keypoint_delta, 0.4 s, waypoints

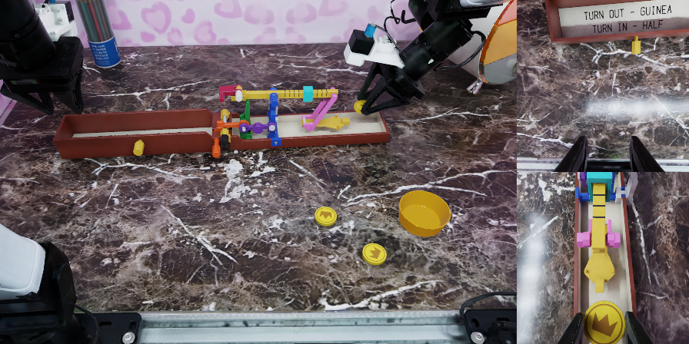R 184 468 625, -63 78 1, 0 -1 100, 33. L -272 347 467, 0 98 20, 100 0 0, 37. Camera 540, -2 72 70, 100 2 0

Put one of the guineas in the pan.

R493505498499497500499500488 L501500500494500500503499500
